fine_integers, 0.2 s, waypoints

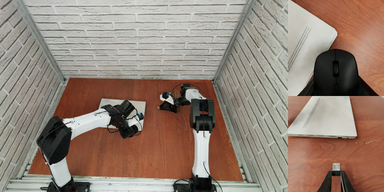R 466 -166 39, 3 86 -51, 100 -3 0, 13. L 286 28 64, 13 -25 -96, -89 -46 0, 58. Camera -133 -76 900, 63 2 -78, 2 -100 -2
46617,-16635,3853,-16219,-15750,-9208,1308,28596,2788,6390,25448,-15395,3621,5799

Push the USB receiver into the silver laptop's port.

46453,-15289,4160,-16170,-15930,-9478,0,31306,3851,7326,24420,-16245,3860,4708
